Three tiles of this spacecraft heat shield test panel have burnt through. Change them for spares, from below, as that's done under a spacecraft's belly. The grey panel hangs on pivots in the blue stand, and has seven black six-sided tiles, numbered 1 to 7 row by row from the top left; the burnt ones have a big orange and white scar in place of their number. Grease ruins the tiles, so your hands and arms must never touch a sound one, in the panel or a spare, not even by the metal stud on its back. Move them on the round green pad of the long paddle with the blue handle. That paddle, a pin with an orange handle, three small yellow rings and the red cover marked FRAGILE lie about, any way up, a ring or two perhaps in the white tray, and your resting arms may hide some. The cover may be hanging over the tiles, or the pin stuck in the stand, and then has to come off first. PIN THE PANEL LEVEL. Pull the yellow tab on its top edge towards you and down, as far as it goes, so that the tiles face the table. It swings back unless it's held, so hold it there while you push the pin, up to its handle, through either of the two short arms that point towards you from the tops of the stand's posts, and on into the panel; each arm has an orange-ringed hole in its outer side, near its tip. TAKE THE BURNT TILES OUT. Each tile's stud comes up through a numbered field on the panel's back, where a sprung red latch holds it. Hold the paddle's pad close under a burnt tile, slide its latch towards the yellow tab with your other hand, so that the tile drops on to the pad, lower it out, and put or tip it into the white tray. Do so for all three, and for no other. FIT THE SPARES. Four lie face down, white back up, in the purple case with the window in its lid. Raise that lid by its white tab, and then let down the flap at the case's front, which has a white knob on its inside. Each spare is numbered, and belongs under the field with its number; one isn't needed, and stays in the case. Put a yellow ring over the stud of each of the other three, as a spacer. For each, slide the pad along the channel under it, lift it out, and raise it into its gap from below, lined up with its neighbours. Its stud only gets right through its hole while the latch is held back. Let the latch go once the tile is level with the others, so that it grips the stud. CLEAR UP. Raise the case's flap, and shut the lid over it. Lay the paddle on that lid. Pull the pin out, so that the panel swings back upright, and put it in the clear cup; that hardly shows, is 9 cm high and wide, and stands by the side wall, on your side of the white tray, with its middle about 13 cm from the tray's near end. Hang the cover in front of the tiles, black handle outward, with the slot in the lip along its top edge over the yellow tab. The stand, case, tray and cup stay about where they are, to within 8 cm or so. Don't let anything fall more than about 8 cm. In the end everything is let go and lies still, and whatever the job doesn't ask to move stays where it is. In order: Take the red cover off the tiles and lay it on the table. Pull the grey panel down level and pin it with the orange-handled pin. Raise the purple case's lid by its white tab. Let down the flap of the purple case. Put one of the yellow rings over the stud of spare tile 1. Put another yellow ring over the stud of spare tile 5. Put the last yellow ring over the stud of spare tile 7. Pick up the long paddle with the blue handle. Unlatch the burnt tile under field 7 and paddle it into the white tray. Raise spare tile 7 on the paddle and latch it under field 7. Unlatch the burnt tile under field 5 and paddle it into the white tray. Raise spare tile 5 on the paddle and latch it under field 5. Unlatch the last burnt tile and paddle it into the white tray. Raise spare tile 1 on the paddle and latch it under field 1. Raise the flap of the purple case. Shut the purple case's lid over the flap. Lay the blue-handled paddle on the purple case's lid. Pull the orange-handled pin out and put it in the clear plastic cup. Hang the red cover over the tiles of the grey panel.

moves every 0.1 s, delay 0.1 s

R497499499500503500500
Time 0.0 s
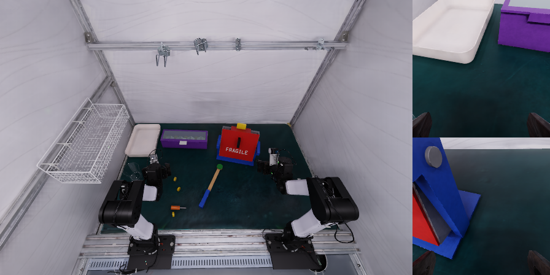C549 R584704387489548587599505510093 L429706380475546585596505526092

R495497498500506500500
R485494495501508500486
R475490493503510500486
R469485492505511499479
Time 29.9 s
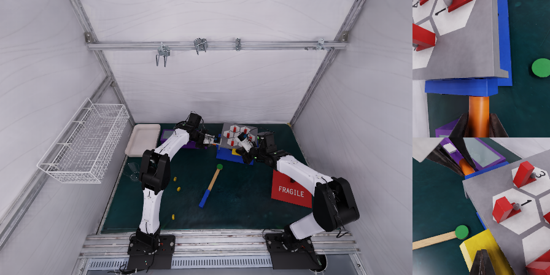C549 R539680384441559555566497575000 L509685403564572526478550416017

L503502501
L503502501
L503502501
L503502501
L503502501
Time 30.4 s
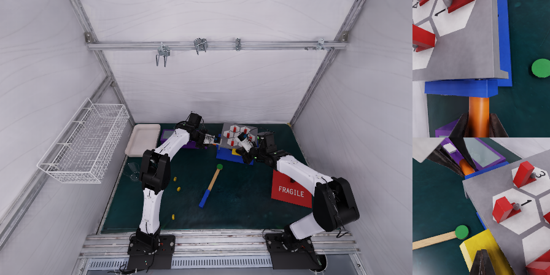C549 R539680384441559555566497575000 L509685403564572526478550416017

L503502501
L502502501
L502502501
L502502501
L502502501
L502502501
L502502501
R501498498 L502502501501501500521
R502495496498499499500 L502502501501501500521
R507486490 L501502501501500500515
R512477485 L494498501
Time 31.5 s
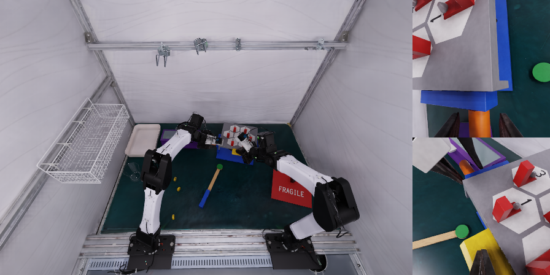C549 R540680384442561554566497575000 L512687402565572525476550417037

R517468482 L490495502
R519460483503498502500 L491496501
R515452494509498504500 L486493496499499501500
R507445503515498506500 L483490492498501501500
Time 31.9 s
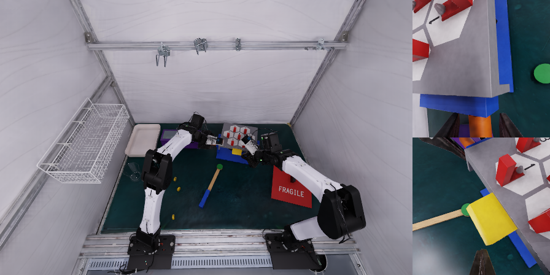C549 R547680375447570547569503572000 L511687403564572526477551417037

R497448508517496507500 L479479488498500500500
R493454510516496507500 L476468485
R491457512516495507500 L478462489502497496500
R491457513516495508500 L481464493504494493500
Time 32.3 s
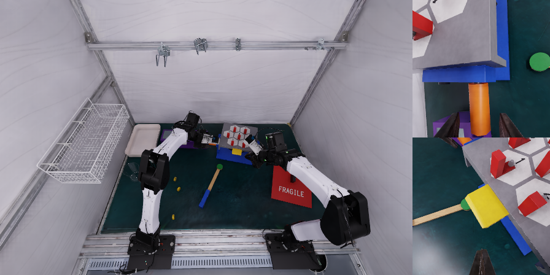C549 R550678373448571548570503571000 L504684403562573527480549415037

R491456514517495508500 L484479497503489490495
R491456514517495508500 L486491503502484487495
R491459513516496507500 L488498508502481485493
R492468512514497506500 L489498512504479484500
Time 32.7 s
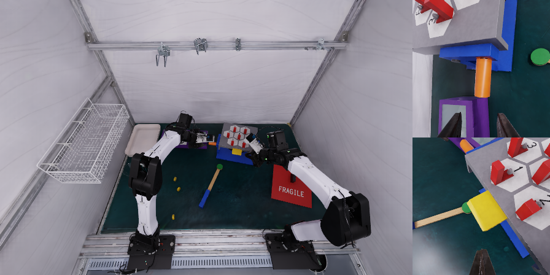C549 R549674374446568549569502573000 L498682401563569535494550413032

R494480510510498504500 L490494516507478483494
R497490508506499502500 L489490518509477483500
R499496506504500501500 L489489520510476482494
R500498504 L487489520510476482500
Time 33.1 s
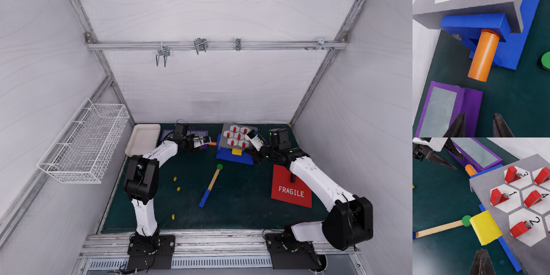C549 R547667376441561554567498575000 L494689402562562548519547414024

R500501503 L486490519510476482494
R501503501 L485489518510476481500
R501504500 L484488517511476481494
R501505499 L484487516512476481495
